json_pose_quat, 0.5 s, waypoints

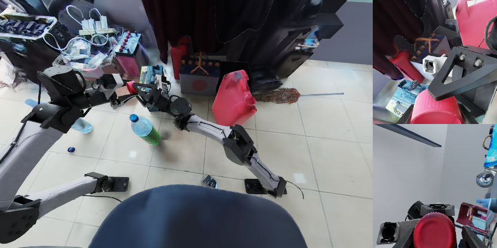R 358 200 336, 27 83 49, 19 46 -87, 57. L 353 212 342, 55 -77 -32, -82 -41 -40, 47. Camera 51 -4 725, 38 1 -92, 1 -100 -1
{"right": {"position": [0.358, 0.200, 0.336], "rotation": [0.850, -0.499, 0.071, -0.151], "gripper": 0.057}, "left": {"position": [0.353, 0.212, 0.342], "rotation": [0.149, 0.622, -0.522, 0.564], "gripper": 0.047}}

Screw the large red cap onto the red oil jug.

{"right": {"position": [0.358, 0.200, 0.337], "rotation": [0.851, -0.498, 0.071, -0.151], "gripper": 0.046}, "left": {"rotation": [0.150, 0.623, -0.521, 0.564], "gripper": 0.046}}
